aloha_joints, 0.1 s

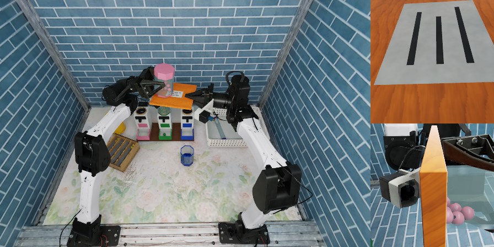R joints 9 93 87 4 -69 -86, 391 -80 410, 21 98 -1, 11 -2 99, 6. L joints -18 131 125 78 71 106, 411 6 472, -19 -93 32, 97 -22 -6, 65. Camera -120 -62 867, 64 -1 -77, -1 -100 0
[-0.311, 2.286, 2.176, 1.358, 1.233, 1.847, 0.71, 0.158, 1.617, 1.517, 0.076, -1.197, -1.496, 0.06]

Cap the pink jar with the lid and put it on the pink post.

[-0.322, 2.366, 2.279, 1.390, 1.158, 1.862, 0.44, 0.148, 1.651, 1.582, 0.054, -1.199, -1.590, 0.00]
